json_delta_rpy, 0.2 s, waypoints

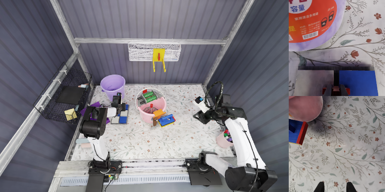R 238 -271 230, 47 34 -81, 56 -83 -3, 28. L 455 253 47, 70 -1 -71, -2 -100 0, 11. Camera -141 71 878, 64 -2 -76, -2 -100 1

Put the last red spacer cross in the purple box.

{"right": {"position": {"x": -0.2, "y": 0.4, "z": -0.2}, "rotation": {"roll": 0.6, "pitch": 0.0, "yaw": 0.7}, "grip": 0.31}, "left": {"position": {"x": 3.1, "y": -0.3, "z": 7.7}, "rotation": {"roll": -0.1, "pitch": -0.2, "yaw": -0.1}, "grip": 0.00}}
